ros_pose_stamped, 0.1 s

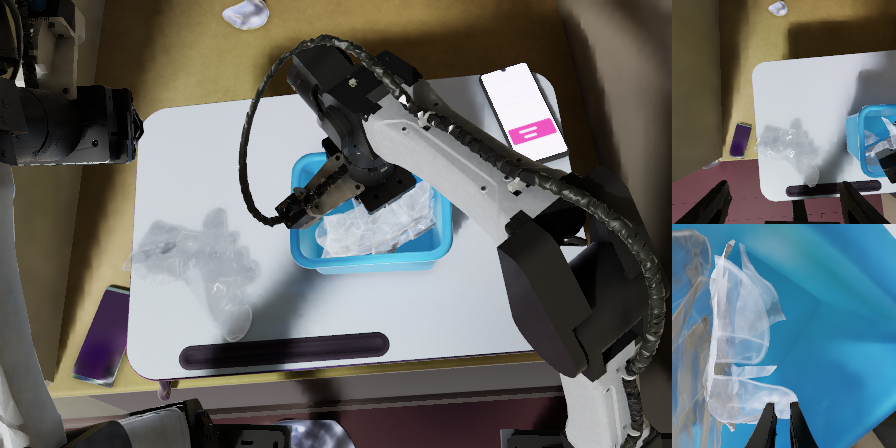R 317 29 100, 11 7 -99, 82 55 13, 12. L 285 277 311, 47 0 -88, 1 -100 1, 74. Camera -37 -19 862, 37 10 -92, 3 -99 -10
right_pose: {position: {x: 0.3166, y: 0.0294, z: 0.0996}, orientation: {x: 0.469, y: 0.881, z: 0.055, w: 0.032}}
right_gripper: {position: 0.0120}
left_pose: {position: {x: 0.2845, y: 0.2768, z: 0.3111}, orientation: {x: 0.970, y: 0.004, z: 0.243, w: 0.003}}
left_gripper: {position: 0.0741}

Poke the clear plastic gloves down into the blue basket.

right_pose: {position: {x: 0.3151, y: 0.0289, z: 0.1121}, orientation: {x: 0.487, y: 0.872, z: 0.047, w: 0.030}}
right_gripper: {position: 0.0275}
left_pose: {position: {x: 0.2887, y: 0.2723, z: 0.2736}, orientation: {x: 0.973, y: -0.078, z: 0.218, w: 0.009}}
left_gripper: {position: 0.0440}
